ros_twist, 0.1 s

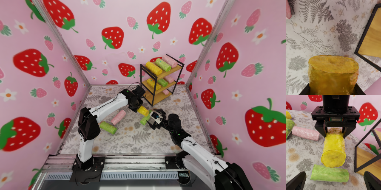R 267 -121 170, 65 70 -31, 76 -57 32, 92. L 359 -17 145, 28 -16 -95, 75 -58 32, 50. Camera -52 -56 799, 64 0 -77, -1 -100 0

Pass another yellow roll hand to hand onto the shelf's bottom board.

right_twist: {linear: {x: 0.030, y: 0.034, z: 0.007}, angular: {x: 0.08, y: -0.09, z: -0.05}}
right_gripper: {position: 0.093}
left_twist: {linear: {x: -0.005, y: -0.003, z: 0.007}, angular: {x: 0.00, y: 0.00, z: 0.00}}
left_gripper: {position: 0.016}
